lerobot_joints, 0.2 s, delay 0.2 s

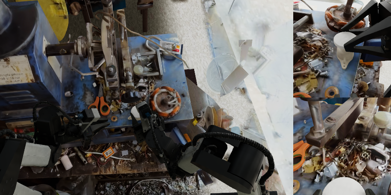R joints 58 116 34 63 29 10, 301 19 48, 85 44 -29, 46 -89 -1, 44. L joints -9 96 15 48 54 27, 266 129 55, 36 -88 -32, -92 -38 1, 11. Camera -10 6 904, 39 -2 -92, -3 -100 1
{"right_j1.pos": 58.0, "right_j2.pos": 115.8, "right_j3.pos": 34.0, "right_j4.pos": 62.7, "right_j5.pos": 29.1, "right_j6.pos": 10.1, "right_grip.pos": 47, "left_j1.pos": -9.1, "left_j2.pos": 96.0, "left_j3.pos": 15.3, "left_j4.pos": 48.0, "left_j5.pos": 54.1, "left_j6.pos": 26.7, "left_grip.pos": 12}

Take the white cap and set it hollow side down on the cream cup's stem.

{"right_j1.pos": 57.9, "right_j2.pos": 116.1, "right_j3.pos": 34.0, "right_j4.pos": 63.3, "right_j5.pos": 29.2, "right_j6.pos": 9.9, "right_grip.pos": 41, "left_j1.pos": -9.1, "left_j2.pos": 96.0, "left_j3.pos": 15.3, "left_j4.pos": 48.0, "left_j5.pos": 54.1, "left_j6.pos": 26.7, "left_grip.pos": 12}
